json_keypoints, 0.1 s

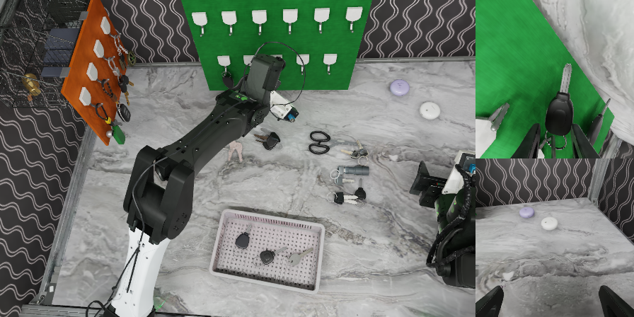R 364 -343 88, 93 -16 -33, -18 -98 -4, 90. L 588 73 124, 81 6 -59, -49 62 -61, 30. Camera -3 -1 868, 44 13 -89, 7 -99 -11
{"right": {"points": [252.4, -323.2, 127.6, 374.0, -288.5, 89.7, 353.7, -396.8, 85.6]}, "left": {"points": [491.3, 65.5, 193.9, 576.1, 88.5, 108.5, 600.5, 57.8, 138.8]}}

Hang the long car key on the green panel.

{"right": {"points": [252.4, -323.2, 127.7, 374.1, -288.5, 90.0, 353.8, -396.8, 85.8]}, "left": {"points": [492.0, 65.2, 194.8, 574.0, 90.9, 106.1, 602.9, 54.8, 141.5]}}
